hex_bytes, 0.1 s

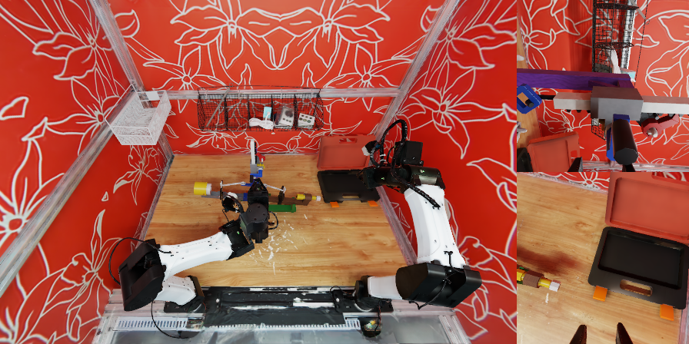R 374 591 490, -19 73 66, 96 0 28, 20. L -7 584 445, 0 1 100, -3 -100 1, 29. Camera 881, -1 76 65, 100 1 0

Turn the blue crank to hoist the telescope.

800800800800800800C9F7FB7FF7F98048047FBB09
